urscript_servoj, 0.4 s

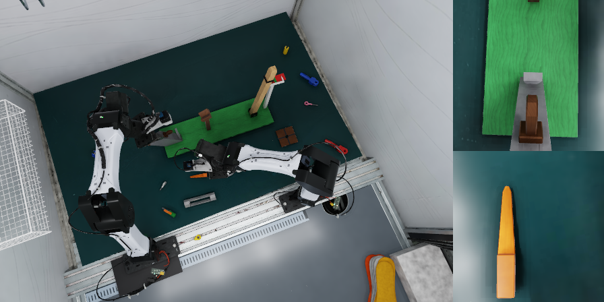R joints 52 98 63 -35 -7 -25, 215 3 57, 12 34 -93, 97 -22 5, 36. L joints -13 114 101 -70 29 74, 380 131 143, 1 -50 -86, -100 -2 0, 42. Camera 9 12 1093, 23 -8 -97, -34 -94 0
servoj([0.9023, 1.7114, 1.0952, -0.6041, -0.1199, -0.4300]) # right
rq_move(155) # right
servoj([-0.2333, 1.9913, 1.7680, -1.2155, 0.5089, 1.2908]) # left
rq_move(137) # left

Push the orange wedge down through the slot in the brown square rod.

servoj([0.9111, 1.6754, 1.1099, -0.6883, -0.1503, -0.4062]) # right
rq_move(156) # right
servoj([-0.2475, 1.9959, 1.7881, -1.2153, 0.5286, 1.2912]) # left
rq_move(134) # left
